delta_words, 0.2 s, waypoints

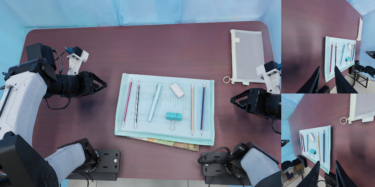R 236 598 174, -53 78 33, 80 59 -11, 37. L -187 600 239, 57 78 25, 82 -57 -6, 37. Camera 710, -8 94 33, 100 9 0

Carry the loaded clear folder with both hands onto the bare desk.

R left 17 down 21 near 4 tipaway 5 cw 2 tipleft 7 close 1 L right 15 down 23 near 8 tipaway 2 tipright 7 close 1
